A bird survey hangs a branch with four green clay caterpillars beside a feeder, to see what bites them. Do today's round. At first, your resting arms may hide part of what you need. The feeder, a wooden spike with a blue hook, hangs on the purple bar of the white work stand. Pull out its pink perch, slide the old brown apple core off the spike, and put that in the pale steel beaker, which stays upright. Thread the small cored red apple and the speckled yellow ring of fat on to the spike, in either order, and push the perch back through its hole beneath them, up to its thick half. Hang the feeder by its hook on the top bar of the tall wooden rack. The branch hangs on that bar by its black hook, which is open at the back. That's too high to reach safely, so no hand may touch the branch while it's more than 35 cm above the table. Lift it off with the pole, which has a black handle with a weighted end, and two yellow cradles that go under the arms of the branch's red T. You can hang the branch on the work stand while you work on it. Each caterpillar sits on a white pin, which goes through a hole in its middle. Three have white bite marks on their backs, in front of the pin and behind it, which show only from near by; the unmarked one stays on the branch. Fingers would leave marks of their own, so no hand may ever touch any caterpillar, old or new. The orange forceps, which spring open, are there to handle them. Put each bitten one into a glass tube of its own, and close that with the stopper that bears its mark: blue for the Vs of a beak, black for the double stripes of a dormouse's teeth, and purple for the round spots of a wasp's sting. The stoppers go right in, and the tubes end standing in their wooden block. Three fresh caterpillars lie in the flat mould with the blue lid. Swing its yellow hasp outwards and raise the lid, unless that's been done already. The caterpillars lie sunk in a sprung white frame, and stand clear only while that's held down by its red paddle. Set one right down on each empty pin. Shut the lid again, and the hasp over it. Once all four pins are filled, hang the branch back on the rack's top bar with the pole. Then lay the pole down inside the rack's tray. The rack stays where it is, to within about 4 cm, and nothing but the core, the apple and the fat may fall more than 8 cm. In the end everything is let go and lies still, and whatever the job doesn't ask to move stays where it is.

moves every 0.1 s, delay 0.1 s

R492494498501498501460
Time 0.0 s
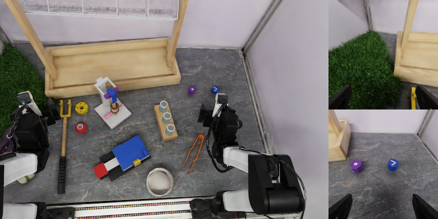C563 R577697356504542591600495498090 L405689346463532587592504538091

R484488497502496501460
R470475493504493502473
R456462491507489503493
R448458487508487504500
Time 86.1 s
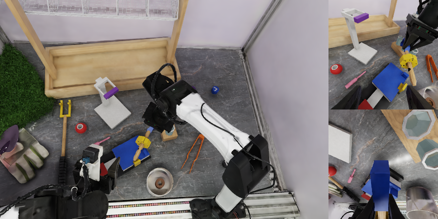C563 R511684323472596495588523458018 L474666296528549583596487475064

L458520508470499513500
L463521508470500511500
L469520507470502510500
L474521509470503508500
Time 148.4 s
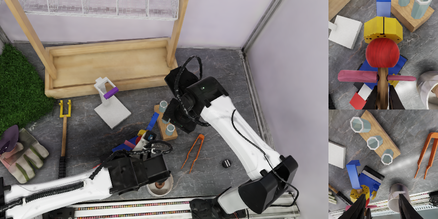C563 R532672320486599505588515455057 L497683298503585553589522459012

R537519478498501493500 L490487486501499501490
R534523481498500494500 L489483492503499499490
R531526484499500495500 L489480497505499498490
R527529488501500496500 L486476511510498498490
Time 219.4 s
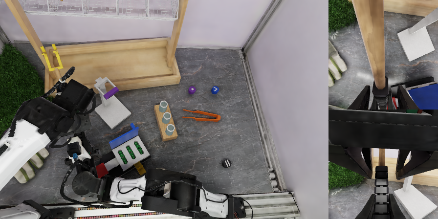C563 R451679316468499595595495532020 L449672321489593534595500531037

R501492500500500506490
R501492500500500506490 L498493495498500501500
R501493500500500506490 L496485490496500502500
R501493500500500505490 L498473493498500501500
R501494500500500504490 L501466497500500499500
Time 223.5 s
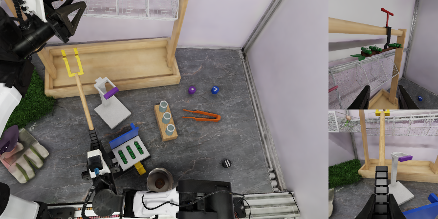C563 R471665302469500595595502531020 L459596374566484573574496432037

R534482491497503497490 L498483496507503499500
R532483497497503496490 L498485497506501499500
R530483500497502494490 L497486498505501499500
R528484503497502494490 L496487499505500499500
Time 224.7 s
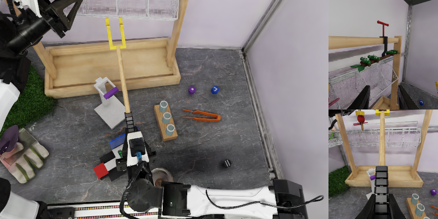C563 R496639308475505597597502525020 L459591373568479570572500430037

R508480513
R506480514498499497490
R505481517498499495490
R507477523498500495490
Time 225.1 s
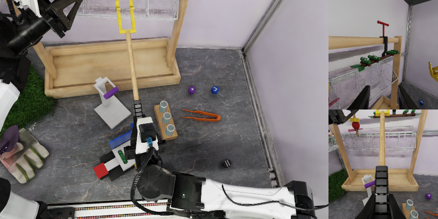C563 R501631313477506597597503523020 L459591373568479570572500430037

R505481516499499496490
R503480517499498497490
R502480520498498496490
R504474527498499496490
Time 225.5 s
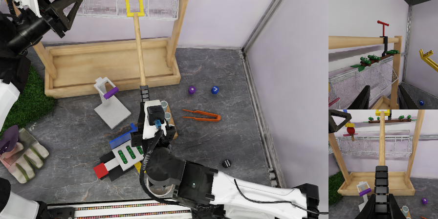C563 R505623320478507597598503522020 L459591373568480570572500430037

R500481519499499496490
R498484519498498495490
R497487522497497494490
R498482527497498495490
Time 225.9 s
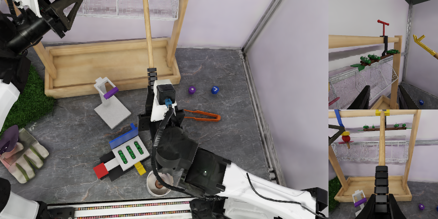C563 R509613327479508597598504521020 L459591373568480570572499430037

R494484529498497496490
R487492526498495495490
R482502520497495494490
R481505519497496494490
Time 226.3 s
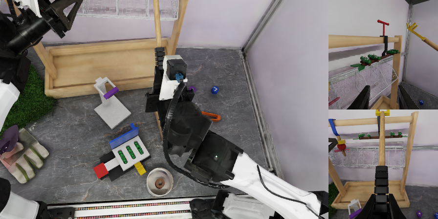C563 R512606334480507598598504520020 L459591373568480570572499430037

R483504518498497495490
R486502520499498497490
R488502517
R488502515
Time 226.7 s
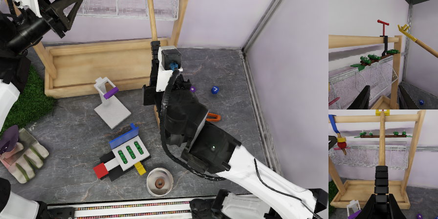C563 R510605338478510597597502522020 L459591373568480570572499430037

R487502514
R488502515500500498490
R488502516
R488502516
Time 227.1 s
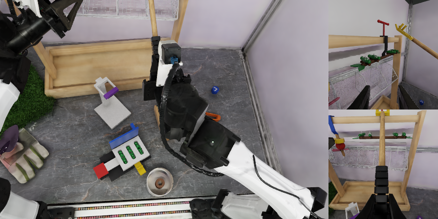C563 R510605341478510597598501522020 L459591373568480570572499430037

R489502513
R489503510
R489504508
R489504508
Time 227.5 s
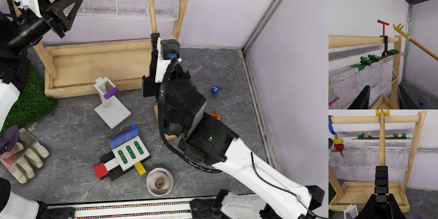C563 R510604342478510597598501522020 L459591373568480570572499430037

R490504508
R490504508
R491504507
R494502504
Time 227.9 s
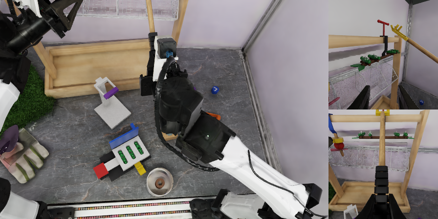C563 R508605343478511597598500522020 L459591373568480570572499430037

R498498501
R501495500
R501495500
R501495500
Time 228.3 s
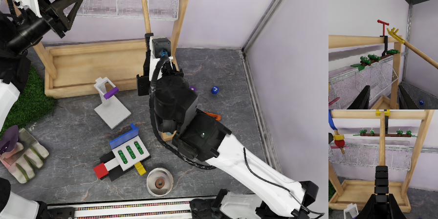C563 R507606344478511597597499523020 L459591373568480570572499430037

R501496500
R501498500
hold
hold
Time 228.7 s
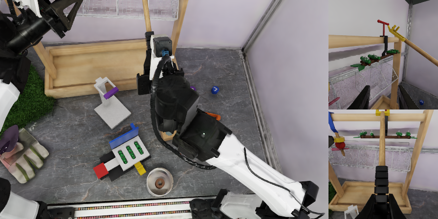C563 R507605344477510597597500523020 L459591373568480570572499430037

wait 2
R499500504
R498500509500501501490
R497501514
R494502517
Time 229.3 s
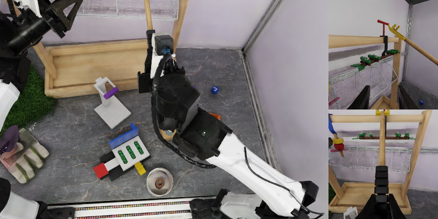C563 R507605345479509597598501521020 L459591373568480570572499430037

R493505518500500500490
R493504517
R493503514
R494500512
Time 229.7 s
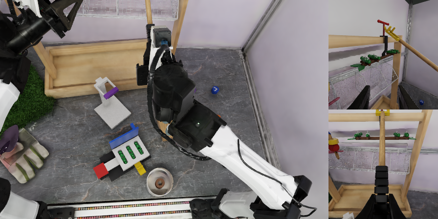C563 R507606351480510598598501520020 L459591373568480570572499430037

R494499510
R494500510
R494501510
R494502511
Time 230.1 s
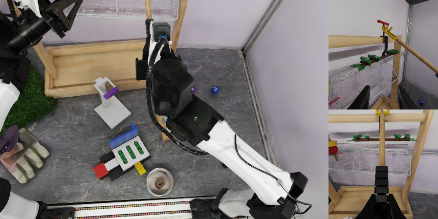C563 R506605354480509598598501520020 L459591373568480570572499430037

R495502508
R495502505
R496502502
R496502501
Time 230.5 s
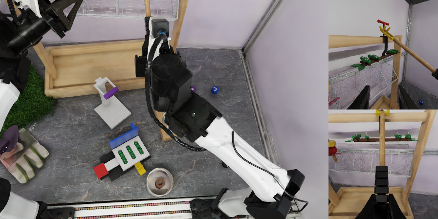C563 R506605356480509598598501520020 L459591373568480570572499430037

R496500501
R496498501
R496496501
R497495501
R497496500498500497490
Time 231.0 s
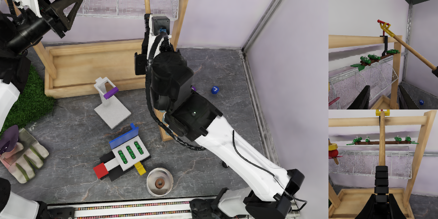C563 R505603356480507598598503520020 L459591373568480570572499430037

R497498500497500496490
R497498500497500496490
R498495499497500497490
R497491497498500498490
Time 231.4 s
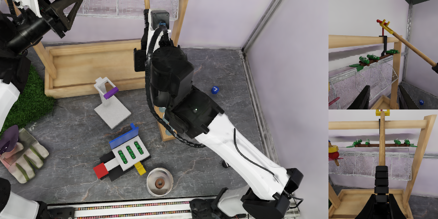C563 R505600356480509598598501520020 L459591373568480570572499430037

R497487495
R498484496
R499483497500500500490
R498490497
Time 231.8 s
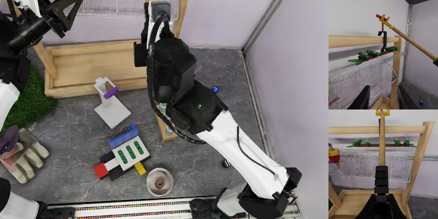C563 R505595356480509598598501520020 L459591373568480570572499430037

R498498497
R497503498
R497503498
R497502498
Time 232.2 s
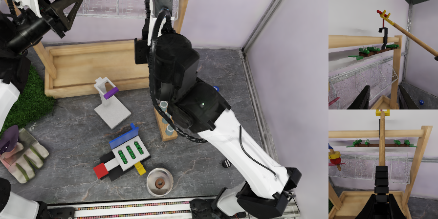C563 R505593356480509598598501520020 L459591373568480570572499430037

R498500498
R499499498
R500498499
hold
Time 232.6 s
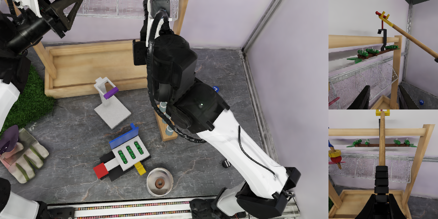C563 R504594356480510597598501521020 L459591373568480570572499430037

hold
hold
hold
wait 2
L492505501500498501463
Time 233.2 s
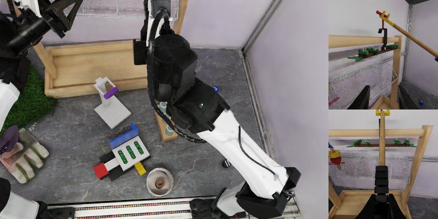C563 R505593356480509598598501520020 L459591373568480570572499430037

L484511503499496503463
L473517505498493506485
L467518504499492507500
L467517502499493508500
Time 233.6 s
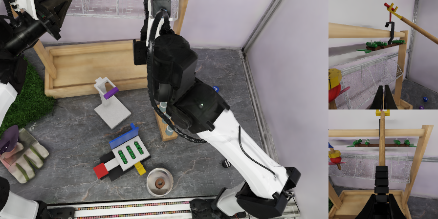C563 R505593356480509598598501520020 L453597376565484575576500434000

L468517499498493509500
L469515497498493509500
L469516496498493510500
L473521492497495511500
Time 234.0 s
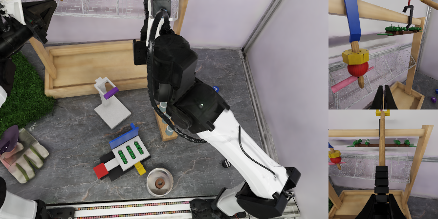C563 R505593356480509598598501520020 L440605379557492582582502443000

L476526489496497512500
L481530486495499512500
L484531483495500512500
L487532481495501513500
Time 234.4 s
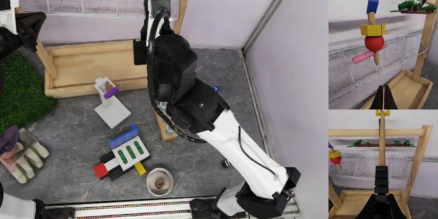C563 R505593356480509598598501520020 L430618378552505585585508448000

L489533480495502513500
R501501496 L491533479495503513500
R503501491500501501490 L492534477494504513500
R504502487499502501490 L493534476494504512500
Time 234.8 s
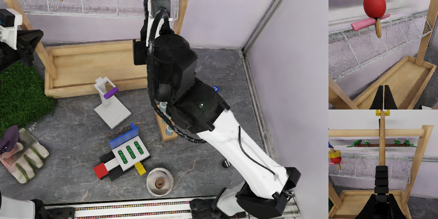C563 R504593355480509597598501520020 L425630374550517585584512447000

R506501484 L497534474494506512500
R510496481 L501534472494507511500
R514495479500502503490 L503533471494508511500
R517493475500502503490 L506532468494509510500
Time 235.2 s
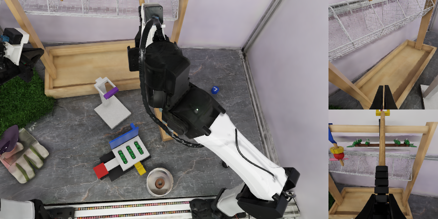C563 R502595352479511597598499521020 L423643368550530581581516444000

R518494473500502503490 L508531467495511510500
R517495472499502502490 L510531465495512509500
R517500471 L512529464495513508500
R517505471497501501490 L513528462494513506500
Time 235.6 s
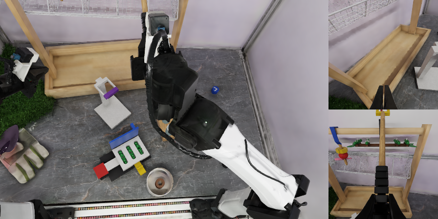C563 R504593345479510597598501521020 L424656360552542574575518437000

R517509470497500500490 L514527461495513506500
R517514469495498499490 L516525459495514504500
R518517467494497499490 L518523458495515503500
R518521466493496498490 L519521458495516502500
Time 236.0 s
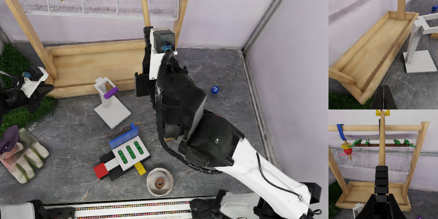C563 R506595336475512596597501525020 L427667350556551565567518428000

R518523467493495498490 L521520456496516502500
R518525468492495497490 L522519455496517501500
R517526468492495497490 L524518454495517500500
R513521477494497497490 L520509466497513499500
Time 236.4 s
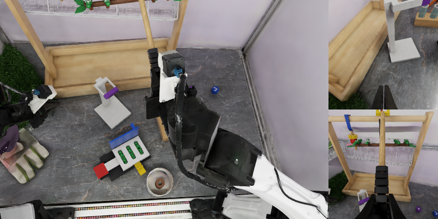C563 R510600325469518593595500532020 L431676339561558554556516419000

R513522477494497497490 L520509465497513498500
R515524476493497497490 L521509461497514497500
R517528471492496496490 L524513455495516497500
R519528468492496496490 L525513451495517496500
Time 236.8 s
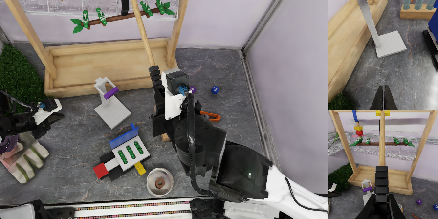C563 R511605317463523590592500538020 L435682330565561545547514413000

R519528468492496496490 L525510450495517495500
R519529469492497495490 L525508449495517494500
R517524481494500495490 L520502462497513494500
R518525482494501495490 L521500460497513493500
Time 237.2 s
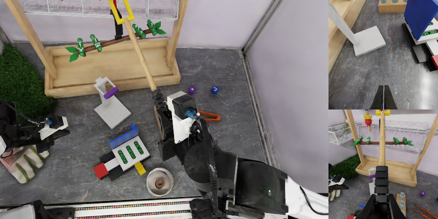C563 R514610306455530584588501547020 L440688318571563532534510407000

R519527480494500495490 L521499457497513492500
R520529474494498494490 L524501449495515491500
R519523483496500495490 L520498461495511491500
R521522484496502495490 L520497460495512491500
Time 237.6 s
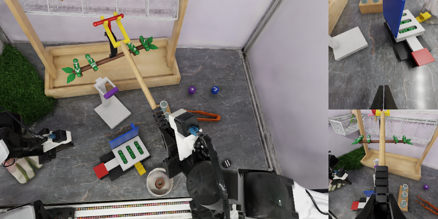C563 R516616296449536578584502554020 L445692306576562521522506403000

R521524483496502494490 L521497457495512491500
R521527478496501494490 L523498452494513491500
R523532477495500493490 L521497454494512491500
R525536476495500493490 L519495460495510491500
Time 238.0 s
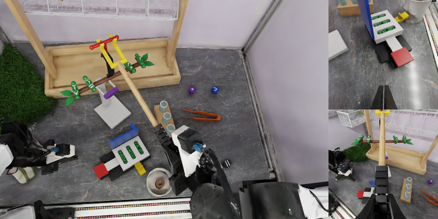C563 R517621287444542572580505560020 L449694296579560510510504401000

R525530486498503493490 L515493470495507492500
R523531494500505494490 L512491479496504492500
R522531502501507495490 L509489487496502493500
R518533505503507497490 L508489489495501493500
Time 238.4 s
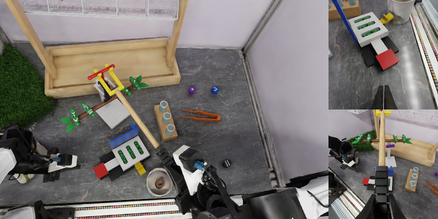C563 R520630280442548566577506563020 L451695291580559505504504400000

R513531506503507499490 L508489490495500494500
R511530509504507500490 L508489490494500494500
R508527511505507501490 L507490491495500495500
R508527511505507501490 L505493493496499496500
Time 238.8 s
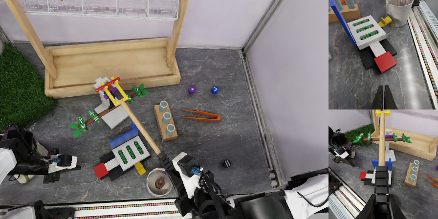C563 R521640280443550566578505563020 L452694290582557504504502400000

R508527511505506501490 L503495496497499498500
R508528510505506501490 L501498498
R508527510505506501490
R508518510505506501490
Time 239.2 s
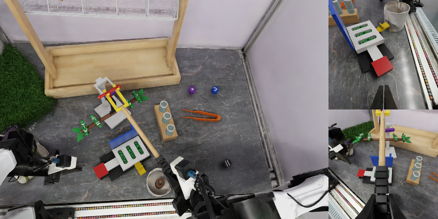C563 R521651280443550566577506563020 L453692288584554503504499400000

R507515511505506500490
R507514512505506500490
R508516513506505498490
R509514512506505497490
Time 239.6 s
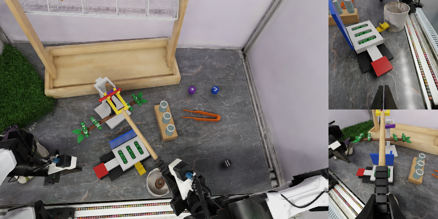C563 R521655280443549566578507562020 L453692288584554503504499400000

R508511513505505497490
R508509513505505497490
R508511514504505496490
R508512513504504496490
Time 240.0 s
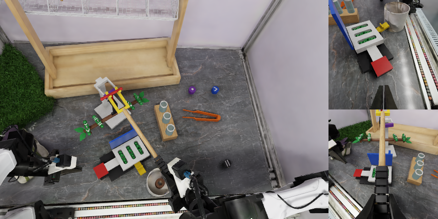C563 R521657282444548568579506561020 L453692288584554503505499400000

R507512513504503495490
R508510510503503496490
R508507508503502496490
R508506506503502497490
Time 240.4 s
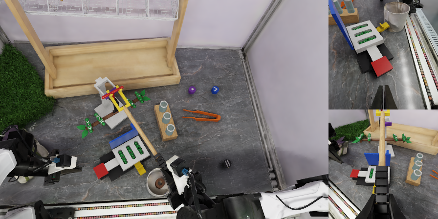C563 R520659284445548568579504561020 L453692288584554503505499400000

R509506506503503497490
R509507507503504497490
R509507507503504497490
R509505507503504497490
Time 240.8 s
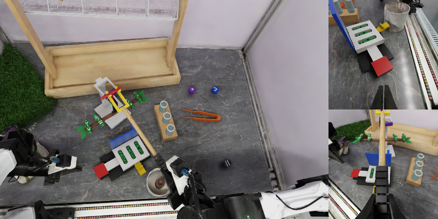C563 R521660284445548568579504561020 L453692289584555503505499400000

R507501506503503498490
R506499505502503499490
R505500503502502498490
R503501502
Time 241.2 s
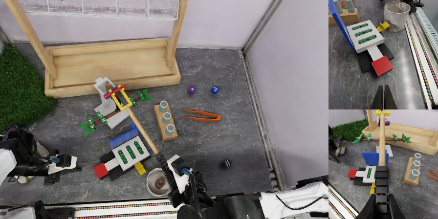C563 R522660285446547570580503560020 L453693289584555503504499400000

R502502501
hold
hold
hold
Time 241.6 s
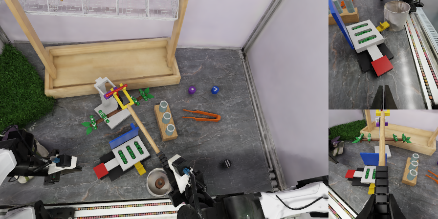C563 R522660285447547571581501559020 L453693288584555503504499400000

hold
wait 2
R496500503500499500490
R492498506500498501490
R488498509
